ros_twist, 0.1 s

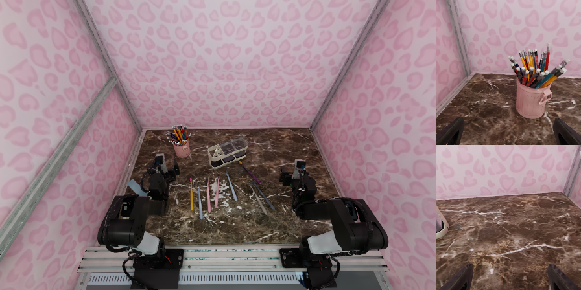R 368 -304 111, 97 -4 -24, -4 -100 -3, 77. L 390 314 158, 99 12 -6, 12 -99 -2, 92. Camera -112 51 889, 63 0 -77, 0 -100 -1

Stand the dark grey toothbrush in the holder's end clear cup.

right_twist: {linear: {x: -0.066, y: 0.078, z: 0.002}, angular: {x: -0.23, y: 0.81, z: 0.27}}
right_gripper: {position: 0.061}
left_twist: {linear: {x: 0.000, y: 0.000, z: 0.000}, angular: {x: 0.00, y: 0.00, z: 0.00}}
left_gripper: {position: 0.092}
